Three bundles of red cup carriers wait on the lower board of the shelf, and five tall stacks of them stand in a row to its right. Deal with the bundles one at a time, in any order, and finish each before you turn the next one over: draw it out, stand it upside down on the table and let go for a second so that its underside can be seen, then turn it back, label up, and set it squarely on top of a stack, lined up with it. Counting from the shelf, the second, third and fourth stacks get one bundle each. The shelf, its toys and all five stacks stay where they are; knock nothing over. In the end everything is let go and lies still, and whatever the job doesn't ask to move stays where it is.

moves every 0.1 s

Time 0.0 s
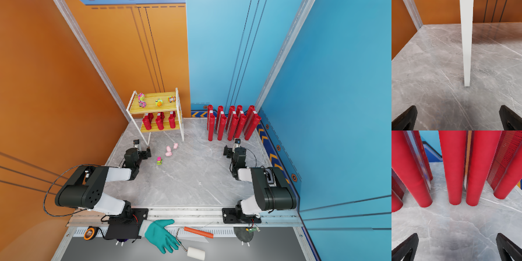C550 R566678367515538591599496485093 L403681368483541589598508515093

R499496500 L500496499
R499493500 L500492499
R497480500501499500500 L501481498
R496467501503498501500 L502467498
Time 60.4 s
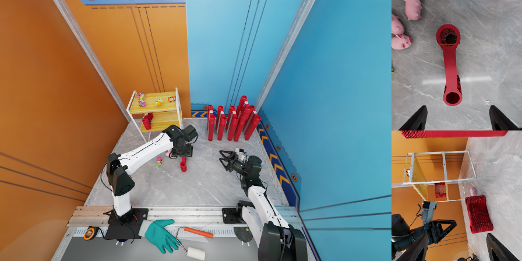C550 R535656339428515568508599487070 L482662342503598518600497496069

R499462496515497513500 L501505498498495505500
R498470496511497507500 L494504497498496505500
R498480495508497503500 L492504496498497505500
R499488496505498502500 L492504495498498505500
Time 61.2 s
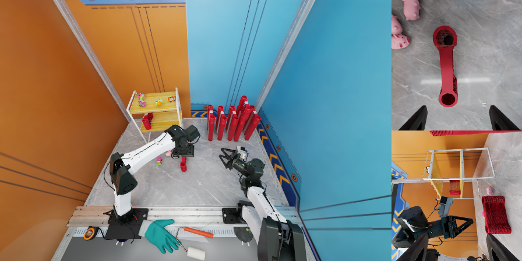C550 R534649339426503567500600496070 L483662342502598518600498499069

R499496496 L493504496498498505500
R499496496 L494504496498499504500
R500496497 L495504497498499503500
R500496496 L495503497498499503500
R499496496 L495504497498499503500
R499496496 L495503497498499503500
R499496497 L496503497498499503500
R499496497 L496503497498499503500
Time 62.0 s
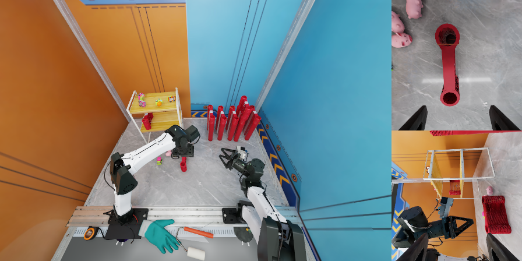C550 R534649339426503567500600496070 L482662342501598518600499499069

R499496497 L496503498498499503500
R499496497 L496504498498499503500
R499496497 L496504498498499503500
R500496497 L496504497498499503500
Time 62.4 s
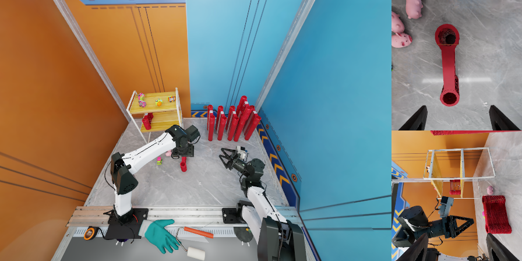C550 R534648338425502567500600497070 L482662342501598518600499499069

R500497497 L496503497
R500498498 L496503497
R500498498 L496503498
R500498498 L496503498
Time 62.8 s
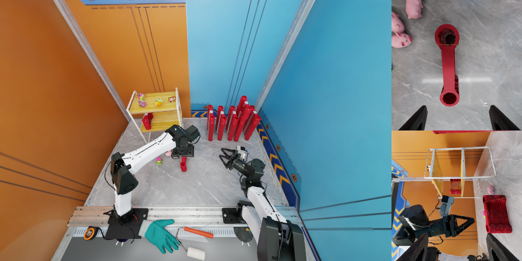C550 R534648338425502566500600497070 L482662342501598518600499499069

R500499498 L496503498
L496504498
L496504497
L495504497
L494503499
L494503500498499502500
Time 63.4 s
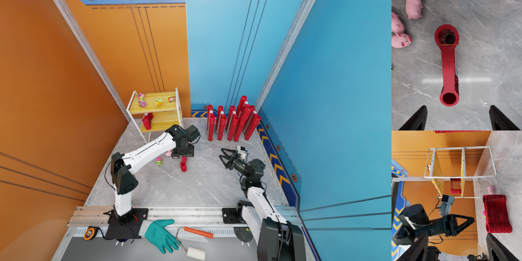C550 R534648338425502566500600498070 L482662342501598518600499499069

L492510505498499502500
L490516510498499503500
L489534514498500503500
L489551518498500503500
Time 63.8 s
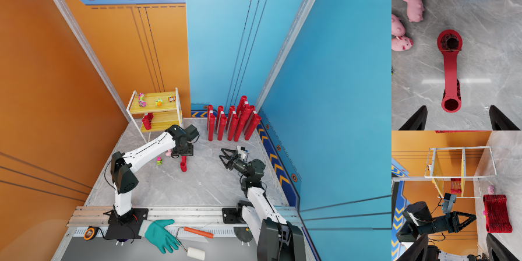C550 R534648338425501566500600498070 L481666344500598517600500500069

L492563516498501503500
L498565516
L502551514
L503537512
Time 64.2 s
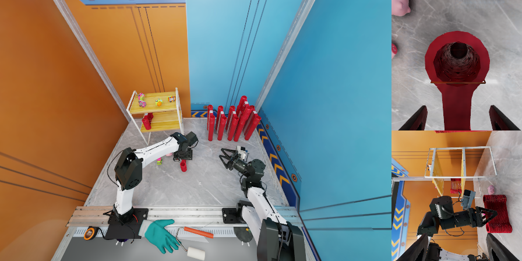C550 R534648338425501566500600498070 L479684347497599515600503500069

L502520510502501498460
L499511506501500499460
L497508502500500500460
L495508500499500501470
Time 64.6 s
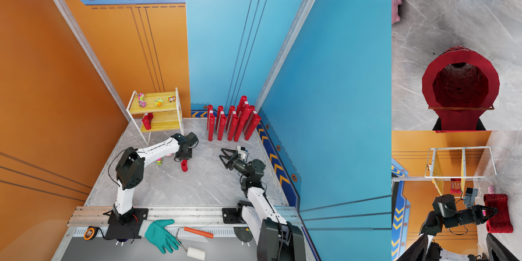C550 R534648338425501566500600498070 L481686350500598518600500499021

L494508499498500501479
L494508499498500501480
L494508499498500501480
L494508499498500501480
L494507498
L494507499
L494507499
L494508499
L494507498
L494507498
L494502498
L494496498
L494482499
L494468499498499500490
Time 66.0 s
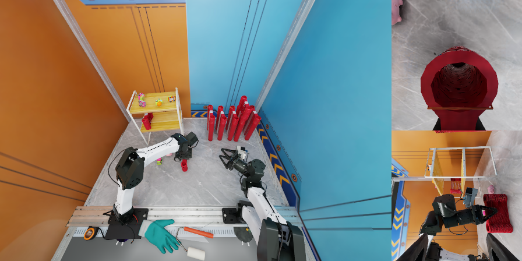C550 R534648338425501566500600498070 L480685350499598518600501499021

L497455500501498493490
L498449499503496487490
L498452497505493477490
L499453498509491468490
